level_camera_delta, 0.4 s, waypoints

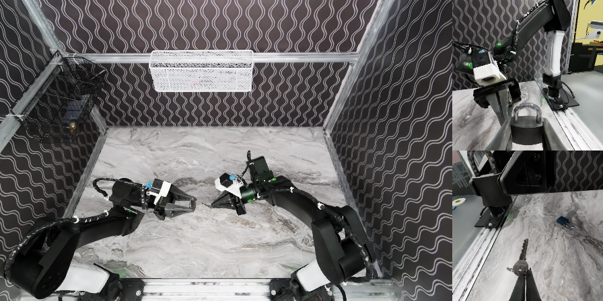R -36 715 349, -93 32 -18, -14 15 98, 2. L -109 646 316, 98 -6 -18, -17 6 -98, 32. Camera 892, 0 78 63, 100 0 0

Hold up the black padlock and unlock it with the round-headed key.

R541537505489527449498 L500500500501500500468
